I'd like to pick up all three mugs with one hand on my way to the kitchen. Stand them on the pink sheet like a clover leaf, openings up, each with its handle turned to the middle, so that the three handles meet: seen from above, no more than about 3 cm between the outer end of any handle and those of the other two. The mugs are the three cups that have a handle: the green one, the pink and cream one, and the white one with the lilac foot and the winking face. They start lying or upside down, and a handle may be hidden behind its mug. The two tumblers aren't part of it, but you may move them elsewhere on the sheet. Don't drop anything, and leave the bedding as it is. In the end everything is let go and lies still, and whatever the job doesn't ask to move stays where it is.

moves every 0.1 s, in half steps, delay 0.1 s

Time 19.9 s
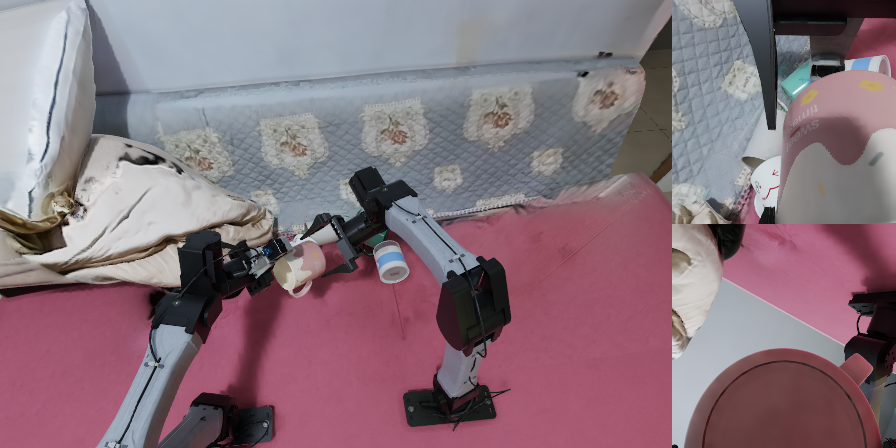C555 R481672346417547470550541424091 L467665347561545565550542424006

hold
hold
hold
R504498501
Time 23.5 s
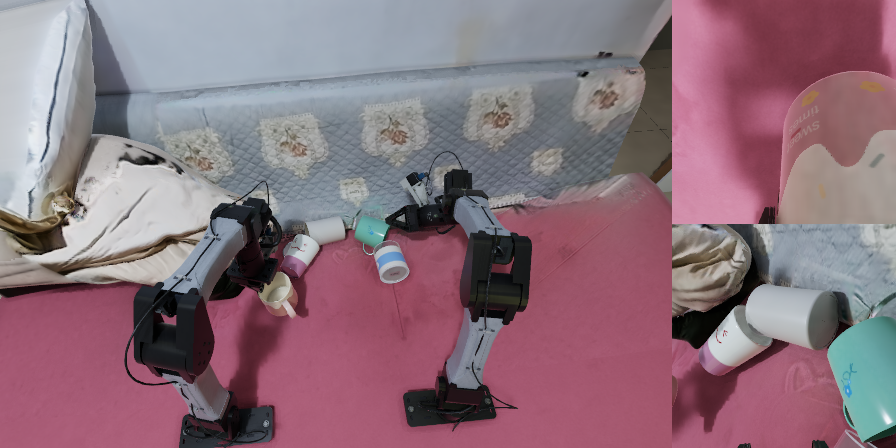C555 R529697389415547524551563558029 L448703341500599486598497479006

R526550497536488487500 L494538493493494514495
R531552500540488486500 L496518493494498511495
R536556499542486485500 L498506498498502509495
R536556497542486485500 L498504498500504508495
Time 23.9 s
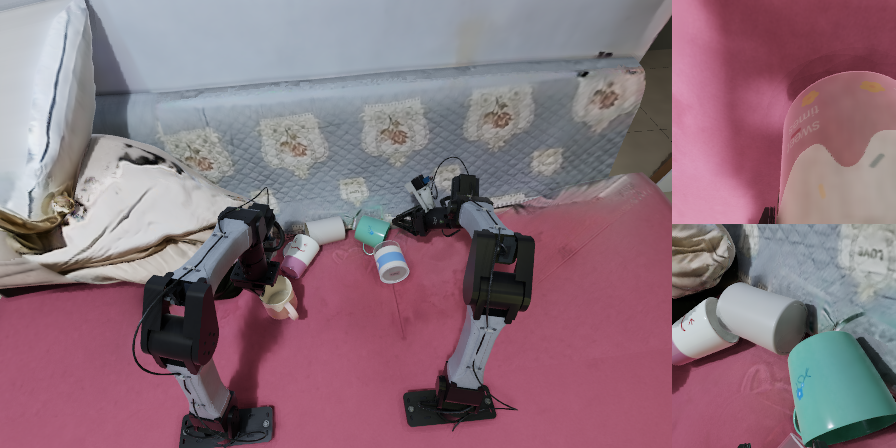C555 R535701392417546531552544573029 L447708341498598482599499485006

R534556495544484485500 L498504498500504508495
R529552492544484485500 L498504498500504508495
R527550493546484485500 L498504498499504506495
R527550491546484485500 L498504498
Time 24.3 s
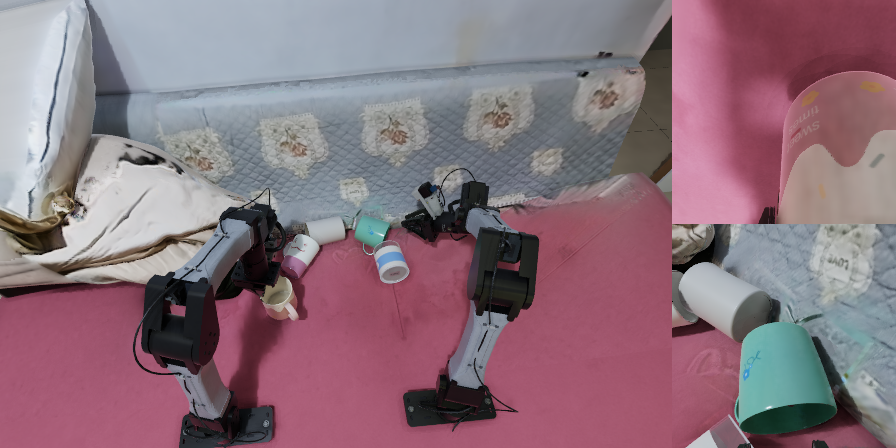C555 R541706395419544537551523583029 L447708341496598482599501485006

R524550487544484483500 L498502498
R522552485544484483500
R516550487544486483500
R512552487544486483500
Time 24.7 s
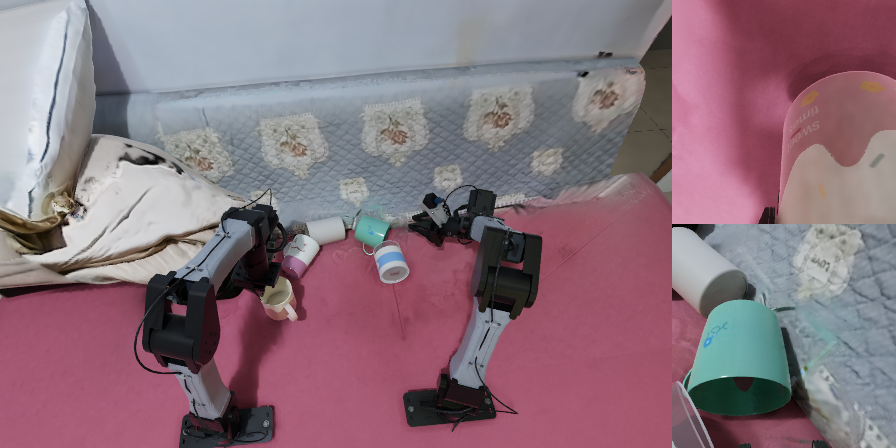C555 R547711397420541544546495588029 L447709341494598482599503484006

R497548486528488488500
R485544487515490493500
R477538488507492496500
R475534487504494497500
